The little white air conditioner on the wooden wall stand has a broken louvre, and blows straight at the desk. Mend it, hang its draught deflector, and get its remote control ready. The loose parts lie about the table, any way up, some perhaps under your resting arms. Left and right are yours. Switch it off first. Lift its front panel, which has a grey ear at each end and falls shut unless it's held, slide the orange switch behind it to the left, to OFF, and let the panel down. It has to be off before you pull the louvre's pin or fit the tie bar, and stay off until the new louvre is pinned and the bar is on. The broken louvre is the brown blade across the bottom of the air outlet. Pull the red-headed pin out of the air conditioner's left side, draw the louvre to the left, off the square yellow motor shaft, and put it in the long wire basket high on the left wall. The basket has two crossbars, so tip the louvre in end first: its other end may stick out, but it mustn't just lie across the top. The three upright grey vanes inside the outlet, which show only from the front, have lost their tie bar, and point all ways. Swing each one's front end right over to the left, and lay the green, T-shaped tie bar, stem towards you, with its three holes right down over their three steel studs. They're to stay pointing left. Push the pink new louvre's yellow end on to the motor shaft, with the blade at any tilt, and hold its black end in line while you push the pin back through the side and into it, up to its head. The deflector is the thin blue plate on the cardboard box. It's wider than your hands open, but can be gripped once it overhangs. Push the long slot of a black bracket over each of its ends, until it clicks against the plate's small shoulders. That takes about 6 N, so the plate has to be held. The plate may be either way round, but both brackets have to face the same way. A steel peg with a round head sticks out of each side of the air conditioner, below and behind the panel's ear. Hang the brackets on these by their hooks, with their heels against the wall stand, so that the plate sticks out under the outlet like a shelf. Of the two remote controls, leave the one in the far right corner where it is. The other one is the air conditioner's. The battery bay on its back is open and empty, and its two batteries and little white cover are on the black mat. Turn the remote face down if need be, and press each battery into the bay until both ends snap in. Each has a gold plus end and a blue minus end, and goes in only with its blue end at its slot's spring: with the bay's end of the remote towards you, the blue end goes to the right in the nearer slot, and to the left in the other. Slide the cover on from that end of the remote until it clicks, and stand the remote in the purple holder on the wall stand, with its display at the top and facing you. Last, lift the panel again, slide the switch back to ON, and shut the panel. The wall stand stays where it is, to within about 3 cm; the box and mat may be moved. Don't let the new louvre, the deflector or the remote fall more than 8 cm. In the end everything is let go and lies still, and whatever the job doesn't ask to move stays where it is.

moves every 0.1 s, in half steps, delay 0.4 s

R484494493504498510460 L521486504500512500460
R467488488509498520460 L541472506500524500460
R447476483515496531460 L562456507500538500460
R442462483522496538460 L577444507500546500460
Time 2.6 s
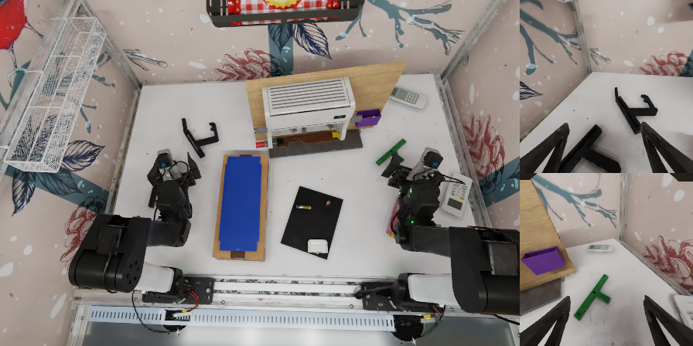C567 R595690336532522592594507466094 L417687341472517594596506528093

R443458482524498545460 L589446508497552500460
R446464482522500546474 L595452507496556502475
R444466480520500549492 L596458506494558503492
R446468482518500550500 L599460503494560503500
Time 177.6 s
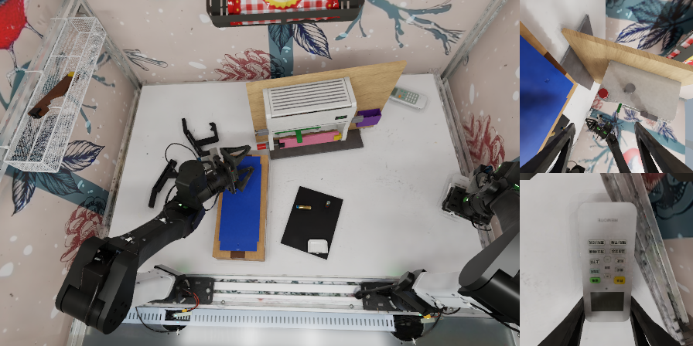C567 R624708304512597523588500453054 L479675332574524563499407536080

R435468513521466490490 L491506417469536515500
R435468516524462487490 L488504411466538515500
R447470516521468487490 L488496428473532511500
R444464521525466485490 L488480422472534506500
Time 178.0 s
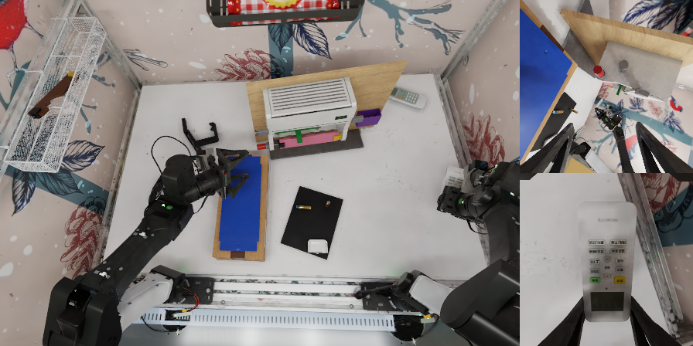C567 R613699304512592536595500467054 L477668322580533550512409540080

R441464524529464484490 L487480415466538504500
R424468522531456479490 L485462420460542501500
R424464522532456478490 L487452424457546495500
R429460526535456478490 L494450439452544490500
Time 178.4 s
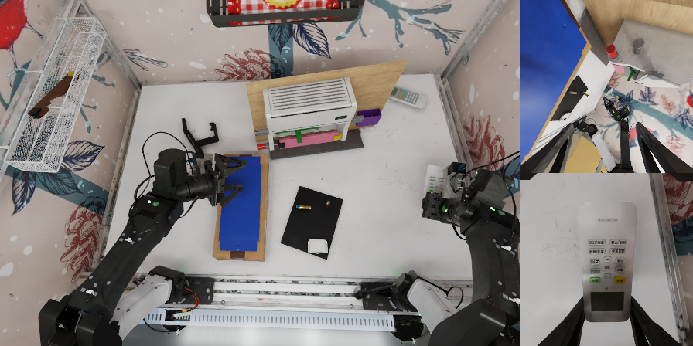C567 R602697304509588546599498484054 L475667313584544532525416549080

R433462527536458479490 L500448448449542484500
R433462527539460479490 L513450454450538480500
R430458530539460479490 L523450458453532480500
R429452532542460482490 L530460457460524484500
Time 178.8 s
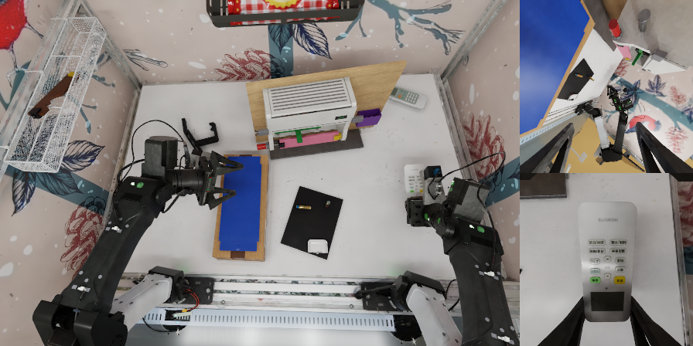C567 R589695304503583556600492506054 L473659310587548514534423553080

R429446534545462485490 L536466457466518487500
R427444533546464486490 L537480455471512489500
R423440532548464490490 L536490459476508491500
R450442532541476495490 L523494470477502492500
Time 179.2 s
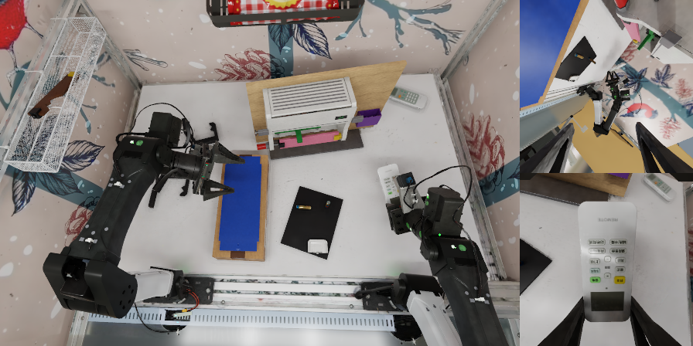C567 R576693304493574567594483528054 L475654310589544493539430560080

R450436532541478498490 L518498475480500495500
R440432531545476499490 L516496477483498495500
R443434528541478500490 L514494477486500495500
R437430526541476503490 L509492476486500495500
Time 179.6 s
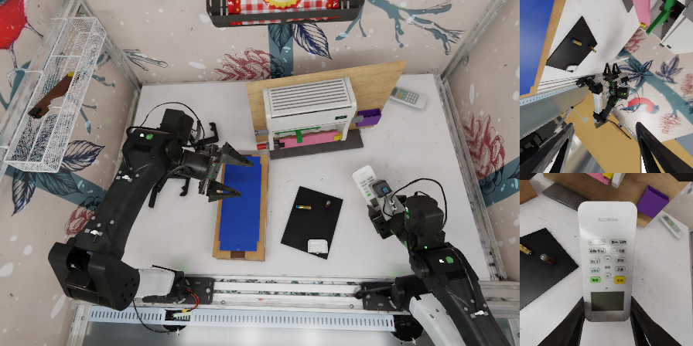C567 R562691304480565573585475546054 L480653306589542485542432561080

R433424527544476506490 L504490479486500495500
R440430526541480506490 L502492477484500496500
R431428523541476509490 L501492476484500496500
R427420522541476512490 L501492476484500496500
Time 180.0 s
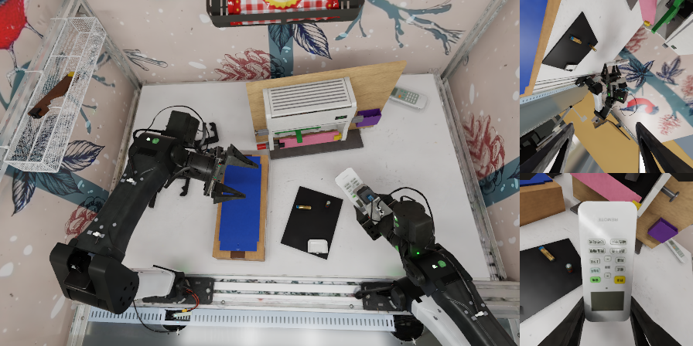C567 R554688305470558576578469554054 L482654306590542485541433562080

R431420520541478512490 L502492474484502496500
R424414516543476516490 L502492474486502495500
R421410516544476517490 L502492474487502496500
R425412515541478517490 L501492476487502496500
